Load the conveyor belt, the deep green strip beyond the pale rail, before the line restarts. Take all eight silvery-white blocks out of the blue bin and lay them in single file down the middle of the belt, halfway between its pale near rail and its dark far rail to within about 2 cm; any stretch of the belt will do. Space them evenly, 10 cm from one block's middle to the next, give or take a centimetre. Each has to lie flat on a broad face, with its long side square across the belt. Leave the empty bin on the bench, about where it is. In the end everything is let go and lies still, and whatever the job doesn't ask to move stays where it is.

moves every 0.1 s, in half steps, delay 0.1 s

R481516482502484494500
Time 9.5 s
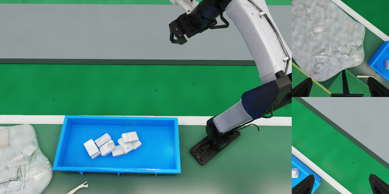C558 R530629389472588538580500560092 L388631283474590535580500560092

R463530462505470489500
R436556428505448486490
R418560404508434486490
R409560393510426492485
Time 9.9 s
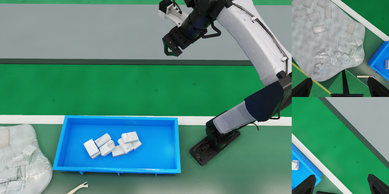C558 R521639378471592527564498577083 L388631283474590535580500560092

R403562394512424496490
R401566394512424501485
R396566393512422504490
R392564393512420511485
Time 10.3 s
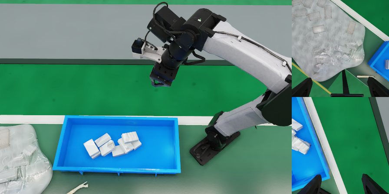C558 R506653357467594512524496597064 L388631283474590535580500560092

R390564392511420515490
R395572392508426513495
R397578389504430512500
R415578402500446510500
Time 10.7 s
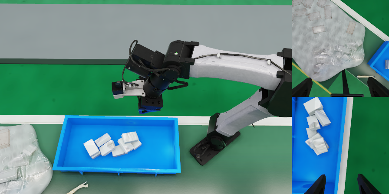C558 R492667338464593502484492598054 L388631283474590535580500560092

R432572416499460509500
R458556444497476508500
R476548464495486504500
R487528481495494504500
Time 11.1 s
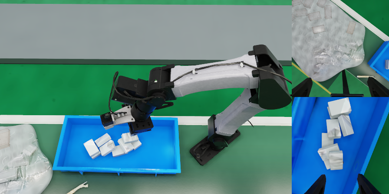C558 R487678329465594496468492594054 L388631283474590535580500560092

R489514485495494504500
R489504485497494505500
R492502487496494502500
R495504487496496502500
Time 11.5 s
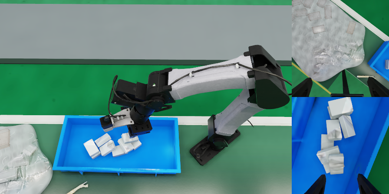C558 R486679328464593496468492594054 L388631283474590535580500560092

R496504488496496502500
R496504488
R499502492
R499500494
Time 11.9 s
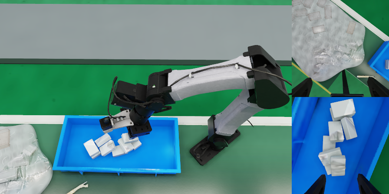C558 R485680327464593494467493594054 L388631283474590535580500560092

hold
hold
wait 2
R504520501500500490500
R504540501499500484500
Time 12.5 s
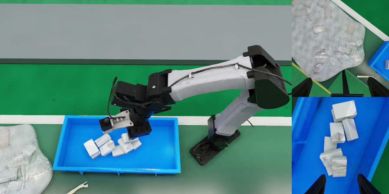C558 R485680327464593494466493594054 L388631283474590535580500560092

R507554500499500477500
R510556500499500477500
R509544501500500483500
R507532500499500487500
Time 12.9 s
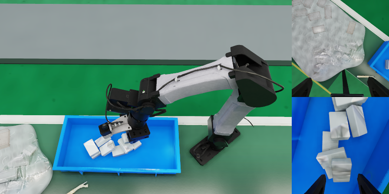C558 R486689327476597492466499594054 L388631283474590535580500560092

R506520502500500490500
R506514502500500493500
R504508501
R503502502
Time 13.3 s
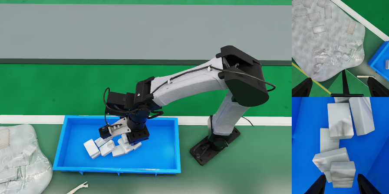C558 R487692327479598492466500594054 L388631283474590535580500560092

hold
R504502501
R504502501
R503502502
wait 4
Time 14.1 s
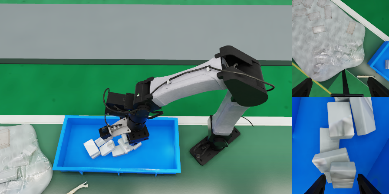C558 R487692327480598492465500594054 L388631283474590535580500560092

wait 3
R502498501501500498471
R502498501501500498471
R502498501500500500484
R499498502500500500492
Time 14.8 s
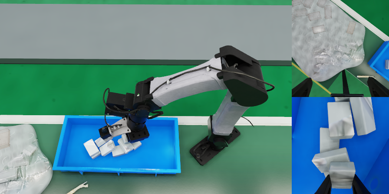C558 R487692327480598492465500594034 L388631283474590535580500560092

R499498502500500500492
R500498500500500500492
R497474493
R499452487
R512414496498512499490
R529384508495524497490
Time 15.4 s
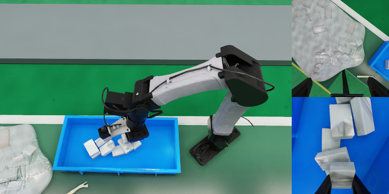C558 R486689326481598492465501594034 L388631283474590535580500560092

R580400546490538490490
R624428577484546484490
R652468604483552479490
R656494602482550477490
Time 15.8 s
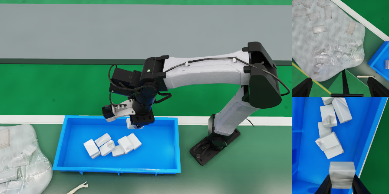C558 R497674339480598493488505599034 L388631283474590535580500560092

R646506595482546480490
R633504595485546487490
R629506595486546488490
R628512592488546489490
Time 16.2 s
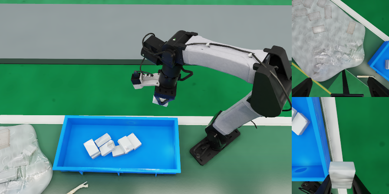C558 R519675360487599493522510597034 L388631283474590535580500560092

R635518579486546488490
R641524571485546487490
R651524556486544485490
R659522545489544485490
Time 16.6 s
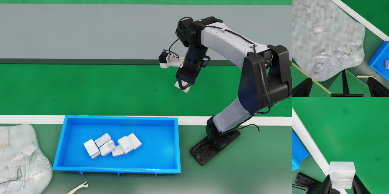C558 R542679375488599490552515584034 L388631283474590535580500560092

R666518528493546483490
R668518517493548483490
R670516509493548483490
R671518507494550481490
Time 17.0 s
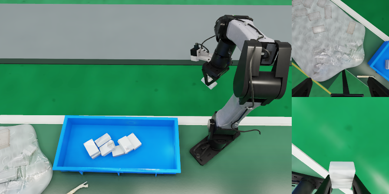C558 R569683379491599488577515562034 L388631283474590535580500560092

R671518507494550481490
R671518510495552479490
R673520511497554481490
R674520509496554478490
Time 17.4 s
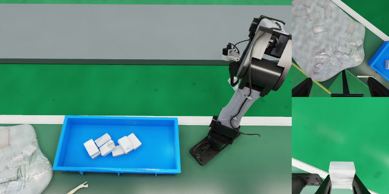C558 R596687380493599485593512534034 L388631283474590535580500560092

R672520508498552479490
R673520511498552479490
R662524513501544481490
R651528515503536482490
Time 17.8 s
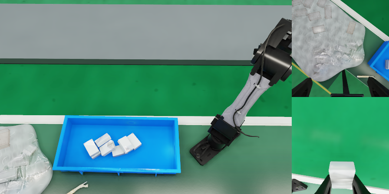C558 R623691382496599486600505508034 L388631283474590535580500560092

R600536507499522487490
R559542500499514492490
R523536494496508495490
R510532492495506497490
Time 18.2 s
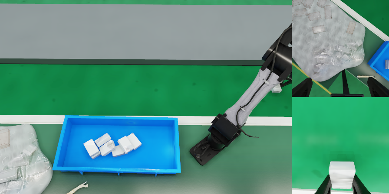C558 R634696383498599487600502501034 L388631283474590535580500560092

R507524490495506497490
R505520486494506498490
R503518485494506498490
R503516485494506498490
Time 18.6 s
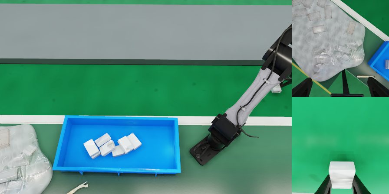C558 R635697384499599488600501501034 L388631283474590535580500560092

R502516487494506498490
R501516484493506500490
R502514487494506501490
R501510491
R502504494
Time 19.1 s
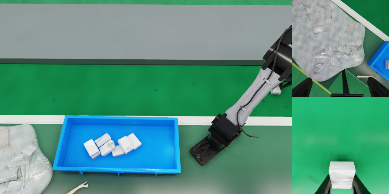C558 R635699382498599485600502499034 L388631283474590535580500560092

hold
hold
hold
R500498500500498500519
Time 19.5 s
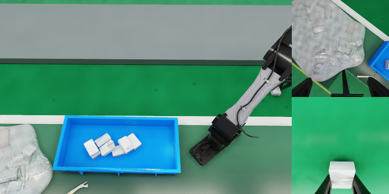C558 R635700382498599485600501498034 L388631283474590535580500560092

R500498500500498500519
R500498500500498500513
hold
hold
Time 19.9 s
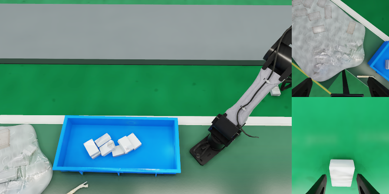C558 R635700382498599485600501498051 L388631283474590535580500560092

hold
R498464503
R497430505
R449410506502498504500
R400400503505494506500
R340414491504492512500
R305428486503488517500
